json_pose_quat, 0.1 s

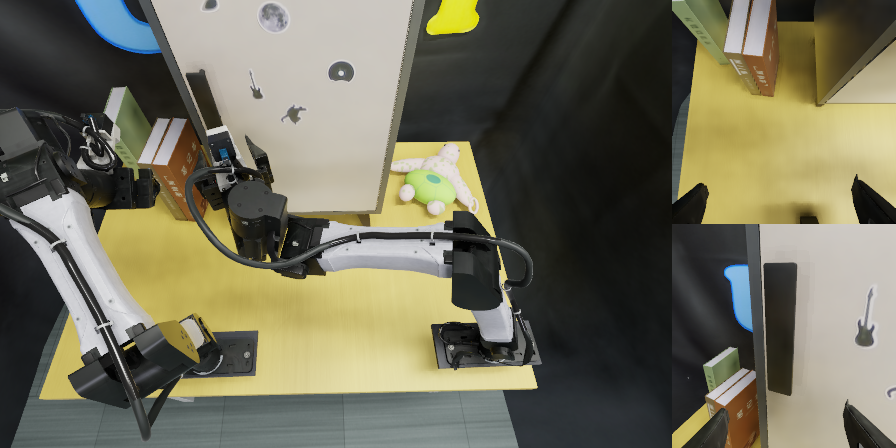R 259 206 500, 94 33 7, 33 -94 2, 73. L 233 391 437, 61 -1 -80, -1 -100 0, 90. Camera -167 39 963, 51 -2 -86, -4 -100 0
{"right": {"position": [0.259, 0.206, 0.500], "rotation": [0.116, -0.670, -0.121, -0.724], "gripper": 0.073}, "left": {"position": [0.233, 0.391, 0.437], "rotation": [0.001, 0.948, -0.007, 0.320], "gripper": 0.090}}

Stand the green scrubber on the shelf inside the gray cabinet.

{"done": true}
